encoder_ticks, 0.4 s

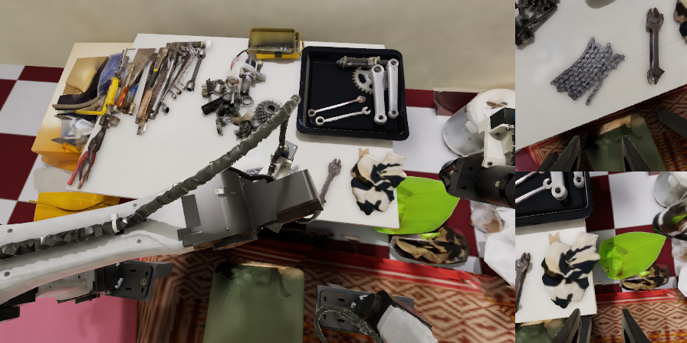R joints -27 75 64 -56 -8 -18, 277 -413 174, 42 -5 -90, -12 -99 0, 38. L joints -67 108 92 -57 -18 -42, 212 -67 141, 38 -13 -91, -37 -93 -2, 39. Camera 102 -84 618, 32 9 -94, 12 -99 -6
1742,2897,2778,1414,1952,1842,38,1286,3277,3094,1395,1847,1567,39

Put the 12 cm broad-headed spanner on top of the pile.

1742,2897,2778,1414,1952,1842,39,1285,3271,3088,1402,1849,1560,39
